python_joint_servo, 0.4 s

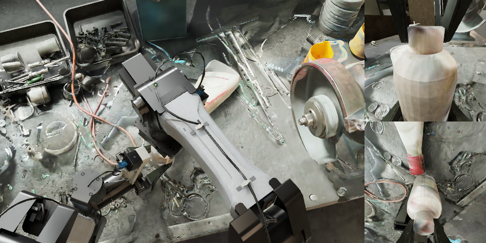R joints 22 108 100 -79 -2 78, 338 -97 158, 3 5 -100, -83 -56 -5, 25. L joints -32 128 40 82 37 5, 338 -88 71, 36 -93 -8, -93 -36 -3, 52. Camera 78 -76 903, 37 -9 -92, -23 -97 0
right.servo_j([0.383, 1.891, 1.749, -1.379, -0.040, 1.359])
right.gripper.move(0.025)
left.servo_j([-0.557, 2.227, 0.702, 1.429, 0.641, 0.088])
left.gripper.move(0.052)

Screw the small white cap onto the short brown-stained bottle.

right.servo_j([0.383, 1.914, 1.833, -1.461, -0.038, 1.370])
right.gripper.move(0.000)
left.servo_j([-0.563, 2.237, 0.702, 1.427, 0.625, 0.079])
left.gripper.move(0.012)
